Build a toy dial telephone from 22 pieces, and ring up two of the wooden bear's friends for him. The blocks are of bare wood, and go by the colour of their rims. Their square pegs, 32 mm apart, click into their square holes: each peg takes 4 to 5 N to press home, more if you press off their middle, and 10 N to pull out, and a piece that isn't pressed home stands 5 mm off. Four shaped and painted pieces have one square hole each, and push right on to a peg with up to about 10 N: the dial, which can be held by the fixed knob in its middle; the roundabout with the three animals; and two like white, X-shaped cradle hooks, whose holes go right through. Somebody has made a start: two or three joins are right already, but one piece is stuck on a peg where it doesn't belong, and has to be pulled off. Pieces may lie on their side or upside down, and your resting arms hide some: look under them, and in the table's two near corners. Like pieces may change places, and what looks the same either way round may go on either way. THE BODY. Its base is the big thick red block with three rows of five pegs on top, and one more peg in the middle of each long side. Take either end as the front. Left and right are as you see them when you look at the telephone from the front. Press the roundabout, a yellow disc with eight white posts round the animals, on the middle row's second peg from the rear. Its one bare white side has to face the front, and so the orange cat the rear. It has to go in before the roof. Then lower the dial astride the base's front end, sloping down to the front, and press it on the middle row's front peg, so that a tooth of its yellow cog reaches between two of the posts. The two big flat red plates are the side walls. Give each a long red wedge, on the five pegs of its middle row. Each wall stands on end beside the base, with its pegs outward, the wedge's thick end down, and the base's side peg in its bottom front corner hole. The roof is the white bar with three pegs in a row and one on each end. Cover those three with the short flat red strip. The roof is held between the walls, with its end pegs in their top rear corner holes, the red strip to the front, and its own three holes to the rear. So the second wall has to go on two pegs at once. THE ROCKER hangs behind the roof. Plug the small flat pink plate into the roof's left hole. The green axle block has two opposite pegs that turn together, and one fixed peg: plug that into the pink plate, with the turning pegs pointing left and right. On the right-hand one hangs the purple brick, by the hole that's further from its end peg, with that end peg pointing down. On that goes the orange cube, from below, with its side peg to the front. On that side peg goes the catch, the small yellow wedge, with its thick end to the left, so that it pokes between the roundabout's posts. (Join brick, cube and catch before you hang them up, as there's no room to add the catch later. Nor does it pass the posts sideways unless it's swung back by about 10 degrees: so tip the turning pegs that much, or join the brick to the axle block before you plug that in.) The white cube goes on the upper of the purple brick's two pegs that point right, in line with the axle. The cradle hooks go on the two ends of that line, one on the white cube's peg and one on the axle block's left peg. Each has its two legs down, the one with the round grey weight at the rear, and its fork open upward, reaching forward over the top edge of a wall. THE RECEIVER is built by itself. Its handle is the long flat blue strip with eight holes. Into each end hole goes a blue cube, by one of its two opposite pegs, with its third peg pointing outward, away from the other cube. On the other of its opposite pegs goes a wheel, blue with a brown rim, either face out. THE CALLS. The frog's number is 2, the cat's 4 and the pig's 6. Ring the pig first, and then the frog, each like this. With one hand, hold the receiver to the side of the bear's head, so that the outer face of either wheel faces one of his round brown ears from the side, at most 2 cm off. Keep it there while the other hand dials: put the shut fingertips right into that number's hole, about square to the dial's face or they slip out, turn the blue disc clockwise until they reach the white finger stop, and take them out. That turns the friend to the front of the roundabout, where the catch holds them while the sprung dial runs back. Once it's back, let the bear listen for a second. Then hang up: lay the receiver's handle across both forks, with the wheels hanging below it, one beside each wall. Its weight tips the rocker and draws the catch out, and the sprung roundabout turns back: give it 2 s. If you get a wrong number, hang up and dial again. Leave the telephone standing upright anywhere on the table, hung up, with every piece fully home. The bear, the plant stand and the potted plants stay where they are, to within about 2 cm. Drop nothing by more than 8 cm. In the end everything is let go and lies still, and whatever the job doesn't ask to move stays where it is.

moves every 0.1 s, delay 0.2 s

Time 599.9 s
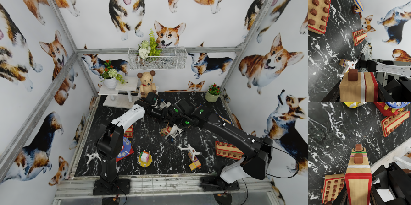C549 R525668348463589526421455541031 L533669362588542480537411474047

L499498501
L499499501
L499499501
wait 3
R500500500499499499518
R500501499499499499518
R500501499499499499516
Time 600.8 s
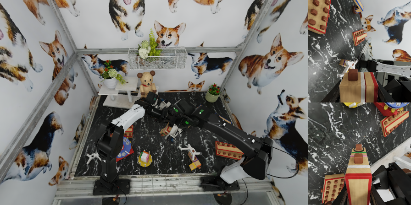C549 R525668348463589526421455541031 L533669362588543480537411474047

L501496500
L502495500
L502495500
L502495500
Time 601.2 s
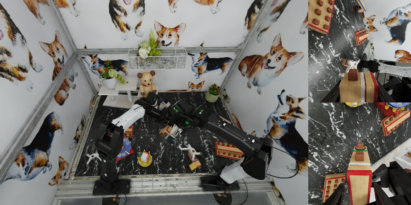C549 R526668348464590526420456541048 L532671362587545480539412473047

L502495500
R501496498 L502495500
R503492496 L502495500
R507483493 L502495500
R511476490 L502495500
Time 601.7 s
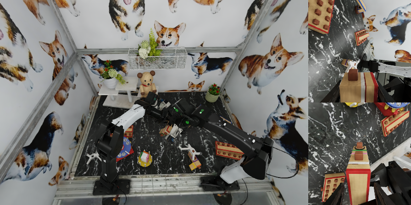C549 R526667348464589526420456541048 L532670362587545480539412473047

R510474491 L492493505502498500490
R509474493499501500500 L482490511504495501490
R507482494 L470488517506492504490
R505491496 L459485521508490506490
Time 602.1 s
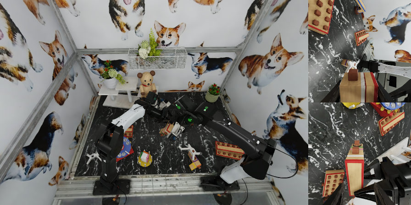C549 R527659347463589527420455540048 L532670363587545481539412473047

R504498497 L455480521510489508490
R503500499 L466479512509492506490
L466480508509493507490
R501503500 L463483507509493508490
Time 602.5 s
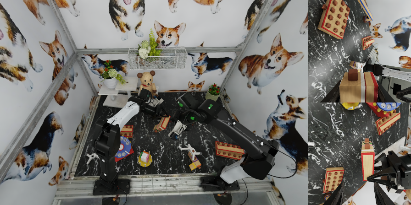C549 R528655346463589527420455540048 L522669371586551491547416474047

R501503500 L455484510509491509490
R500503501 L463485508508492507490
R500503501 L463485506508493508490
R500503501 L462486505507493510490
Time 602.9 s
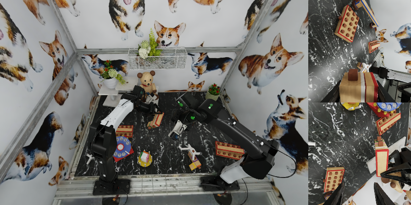C549 R528655346463589526420455540048 L511667375582557501555421473047

R500502501 L455486506508492511490
R500502501 L462487504507493509490
R500502501 L461489502507493510490
R500502501 L460490501506494511490
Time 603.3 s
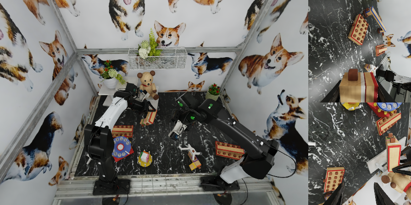C549 R528655346463589526420455540048 L502666378578563509562427473047

R500502501 L453491503506492512490
R500502501 L461491502506494510490
L461493501505494511490
L460494500505494512490
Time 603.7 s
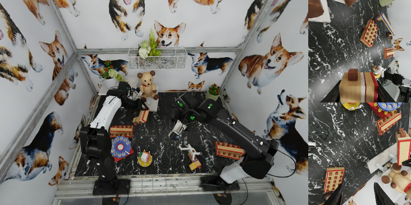C549 R528655346464589526420456540048 L489665381569570518572435476047

L453495503505493513490
L461495501504494511490
L462497501504495512490
L461500502503495512490
